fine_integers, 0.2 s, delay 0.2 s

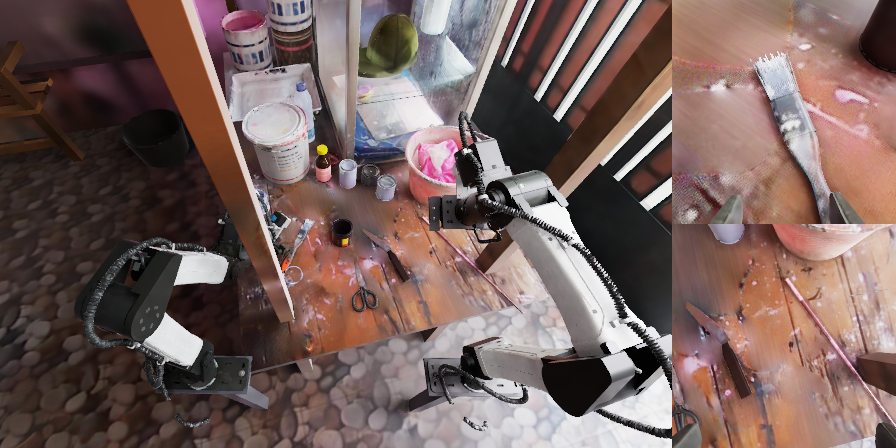R 278 -252 246, 47 -2 -88, 0 -100 2, 93. L 332 156 33, 59 -50 -64, -65 -76 0, 47. Camera -129 -5 826, 56 1 -83, 1 -100 -1
27773,-25188,24595,30280,110,7589,9284,33239,15583,3254,24495,-9039,11470,4727

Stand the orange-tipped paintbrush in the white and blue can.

27777,-25186,24594,30278,117,7595,9397,32515,14590,3438,24909,-8429,11550,4852
